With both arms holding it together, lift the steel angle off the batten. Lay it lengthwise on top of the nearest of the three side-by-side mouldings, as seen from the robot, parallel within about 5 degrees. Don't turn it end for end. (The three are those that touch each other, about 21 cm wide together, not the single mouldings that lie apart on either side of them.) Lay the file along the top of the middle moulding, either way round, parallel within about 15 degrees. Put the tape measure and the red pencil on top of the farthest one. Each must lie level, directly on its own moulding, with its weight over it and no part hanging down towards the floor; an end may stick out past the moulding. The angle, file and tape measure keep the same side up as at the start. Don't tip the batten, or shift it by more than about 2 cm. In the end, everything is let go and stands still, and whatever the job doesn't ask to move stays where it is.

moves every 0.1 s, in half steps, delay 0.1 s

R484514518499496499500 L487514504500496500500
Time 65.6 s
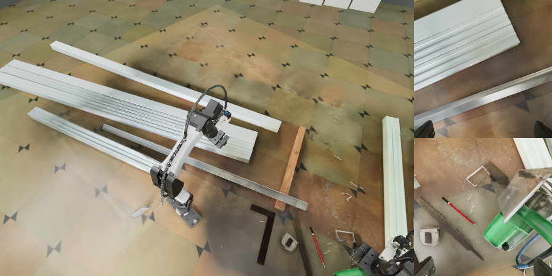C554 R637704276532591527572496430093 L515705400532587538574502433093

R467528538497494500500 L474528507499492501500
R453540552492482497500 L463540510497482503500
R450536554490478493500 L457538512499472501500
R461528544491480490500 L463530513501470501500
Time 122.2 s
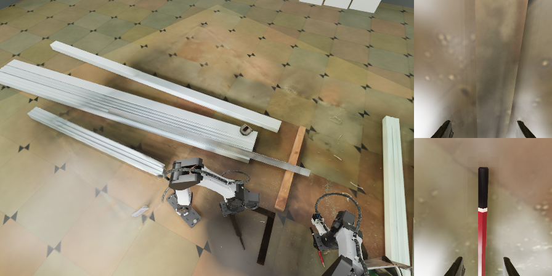C554 R630771300504600496599496515038 L532775337495600503594504534060

R497532497 L514518501
R496530496 L511514500
R495528494496500504500 L511510500
R495528494496500504500 L511510500
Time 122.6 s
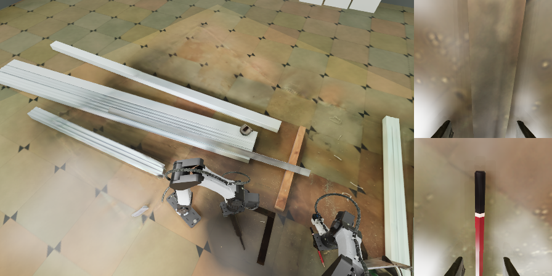C554 R631772300505600497599495515038 L532776337496600503594503534060

R493526493496500504500 L511512500
R495526494496500504500 L511512500
R495522494496500504500 L511510500
R496514498497500503462 L511510500500502497460
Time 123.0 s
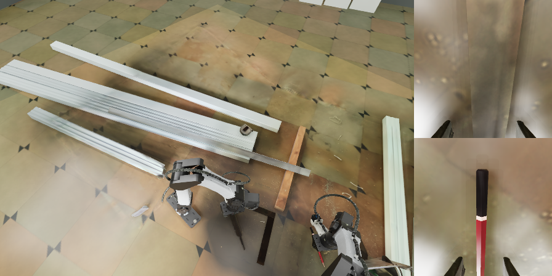C554 R630774300504600496599496515038 L532776337496600503594503534060

R497508500499500501462 L511510500499502499460
R499508499499500501484 L506510500500502500460
R496506498497500503495 L501510499500502503472
R496506498497500503495 L501510499500502503473
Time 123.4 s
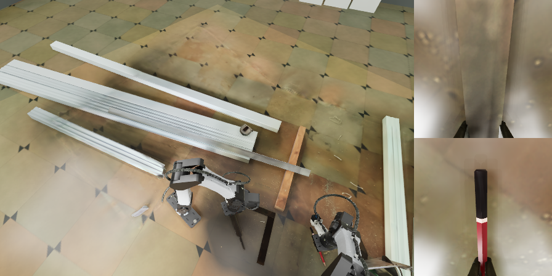C554 R630774300504600496599496515006 L534777337497600503594501534029

R496506498497500503495 L501510499499502501473
R496494498 L501498499
R496484498 L501488499
R496466498 L501470499
R496446498 L501450499
R499428501 L503430500
R500416503 L506416500
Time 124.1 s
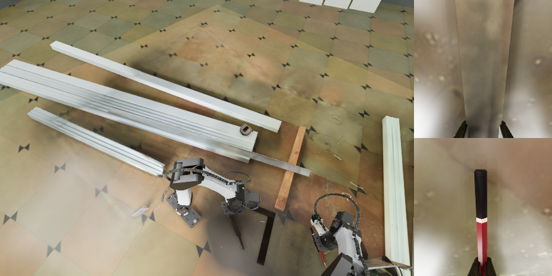C554 R630772299503600494599498516006 L533775337496600503594503533029

R497430500 L503430500
R496444498 L497450500
R494460497 L492470500
R497464500 L494476500
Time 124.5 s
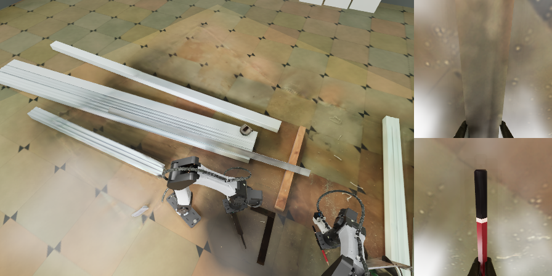C554 R630766299502600493599499516006 L534768337496600503595503532029

R500466503507500496495 L501476499
R501466504507500496495 L504476499
R503468506507500496495 L506476500
R501480504 L506482500
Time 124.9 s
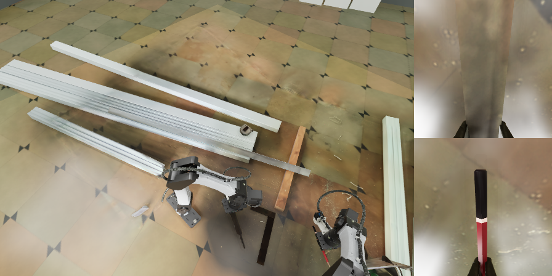C554 R630764299502600494599499516006 L533767337495600503595503532029

R500492503 L501492499
hold
hold
hold
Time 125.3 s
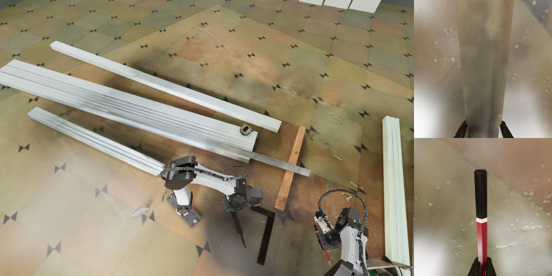C554 R630762299503600495599497516006 L534765337497600503595502532029

hold
R487494507 L499490514
R474484510 L499480531500498500490
R457472515500494500495 L498464554500494500490
R443460520500490500495 L496452569501492499490
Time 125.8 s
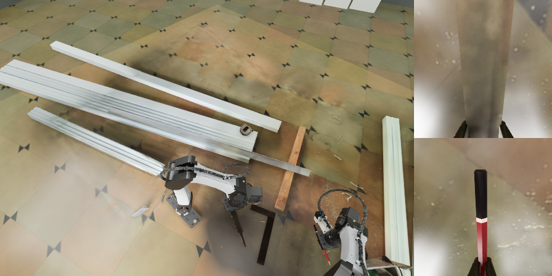C554 R629761300503600495599498516006 L534764339496600502594503533029

R451462518500492500495 L492458556
R450466516500490500495 L486458556501492501490
R446470515499488501495 L483458559501490504490
R449474512499488501495 L488460558500488503490
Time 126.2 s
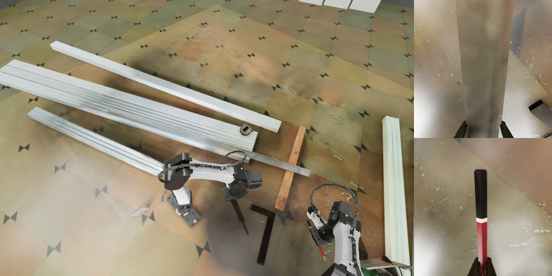C554 R621756303504600496597497523006 L534757349498600502592501539029

R441474516500484500495 L489458562501486501490
R440478517500484500495 L486458565501484501490
R444482516500484500495 L486464556501486504490
R441488519500482500495 L487468563501484504490
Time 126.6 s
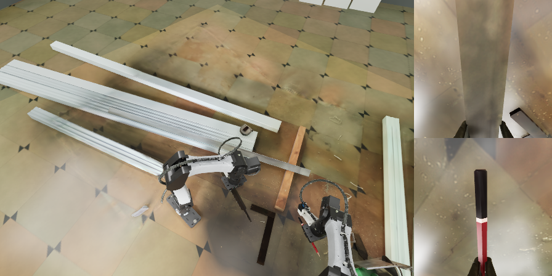C554 R612752306504600496594498533006 L533749359499600502587500549029

R438492519500482500495 L486474567500484506490
R433494521500480500495 L485478581500480506490
R428500525500480500495 L486486589500480506490
R430504524500480500495 L488494587500482506490
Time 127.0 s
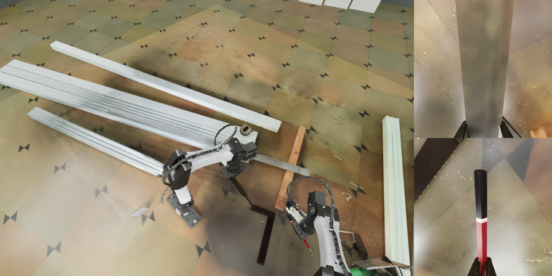C554 R602751309504600496589498545006 L531744371499600502581499559029

R431510525500480500495 L488500587498482504490
R431514525500480500495 L489506589500482503490
R431520528500480500495 L491510590500480503490
R432524533500480500495 L493514590500480503490
